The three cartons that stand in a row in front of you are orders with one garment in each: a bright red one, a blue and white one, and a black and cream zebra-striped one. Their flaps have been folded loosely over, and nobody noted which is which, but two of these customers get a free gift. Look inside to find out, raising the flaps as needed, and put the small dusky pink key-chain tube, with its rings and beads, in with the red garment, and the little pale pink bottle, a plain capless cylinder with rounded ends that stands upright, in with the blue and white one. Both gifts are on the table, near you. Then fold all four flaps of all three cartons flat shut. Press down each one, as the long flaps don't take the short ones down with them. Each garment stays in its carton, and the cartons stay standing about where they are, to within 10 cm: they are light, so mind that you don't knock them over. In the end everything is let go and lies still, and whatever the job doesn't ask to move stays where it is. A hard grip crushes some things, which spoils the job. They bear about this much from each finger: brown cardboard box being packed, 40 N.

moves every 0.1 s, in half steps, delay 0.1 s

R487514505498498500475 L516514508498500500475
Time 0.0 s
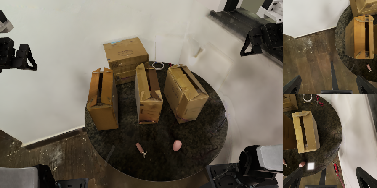C550 R592565348501586552600496504095 L415570332498590544600499506095

R476528512496496499475 L532526515498500499475
R456552521494494500487 L560550526496500499487
R444564531494494500500 L577560536496496499500
R430582542494492500500 L592572547496494501500
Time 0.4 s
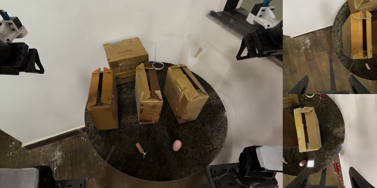C550 R587571349500588548600496509071 L422576334501592540600498502070

R420590553494492500500 L598578556498490500500
R416596560494492500500 L600588564498486500500
R415598563494494500500 L602592569496484499500
R422588561496496501500 L595584567498482500500
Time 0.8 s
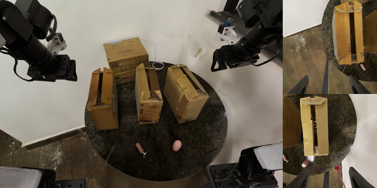C550 R573587354496592540598496518071 L441590340503594534600498499070

R429578555498496500500 L588576563500484500500
R444558547 L568560549502484500500
R454546538502498501500 L551546539502486500500
R473526525 L525524525502488501500
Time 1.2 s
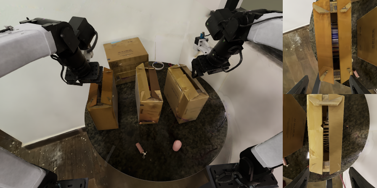C550 R561600361495593536597497523071 L456603349502595531600497502070

R487514516 L510510514502492501500
R498506507 L500500506503494503500
R499504502 L497498503503496503500
R500506500 L496498501
